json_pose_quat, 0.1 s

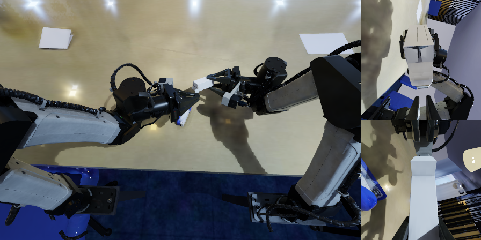R 379 -82 124, 10 99 -1, 34 -3 94, 31. L 293 -31 157, 35 -93 -12, 29 -2 96, 9. Camera 38 -5 556, 41 4 -91, 4 -100 -2
{"right": {"position": [0.379, -0.082, 0.124], "rotation": [0.087, -0.160, -0.693, -0.698], "gripper": 0.031}, "left": {"position": [0.293, -0.031, 0.157], "rotation": [0.661, 0.713, 0.231, 0.033], "gripper": 0.009}}

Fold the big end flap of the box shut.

{"right": {"position": [0.373, -0.072, 0.124], "rotation": [0.096, -0.151, -0.695, -0.697], "gripper": 0.020}, "left": {"position": [0.291, -0.034, 0.154], "rotation": [0.661, 0.713, 0.231, 0.028]}}
